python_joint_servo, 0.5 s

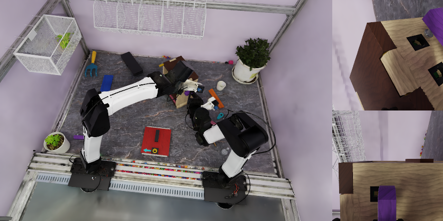R joints 35 100 23 76 22 91, 374 -124 156, 98 21 0, 0 0 -100, 13. L joints -51 113 102 -32 -27 68, 403 -65 228, 76 -23 -61, -59 18 -79, 0. Camera -160 -30 888, 50 3 -87, 10 -100 2
right.servo_j([0.607, 1.742, 0.404, 1.327, 0.382, 1.588])
right.gripper.move(0.013)
left.servo_j([-0.882, 1.967, 1.787, -0.564, -0.470, 1.190])
left.gripper.move(0.000)

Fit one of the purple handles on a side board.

right.servo_j([0.607, 1.734, 0.404, 1.320, 0.380, 1.588])
right.gripper.move(0.000)
left.servo_j([-0.884, 1.964, 1.743, -0.522, -0.473, 1.189])
